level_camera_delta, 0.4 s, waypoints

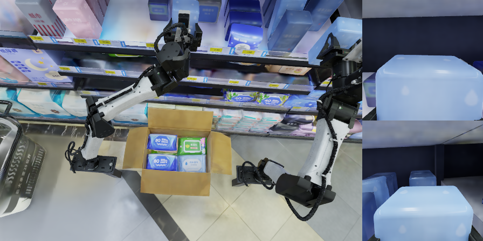R 503 438 464, 15 -18 97, 99 5 -15, 70. L 16 472 564, 6 -19 98, 100 1 -6, 77. Camera 966, 1 92 39, 100 -2 0

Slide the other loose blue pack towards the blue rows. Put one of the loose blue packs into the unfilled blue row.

R500470530512491491490 L499500500500500501489
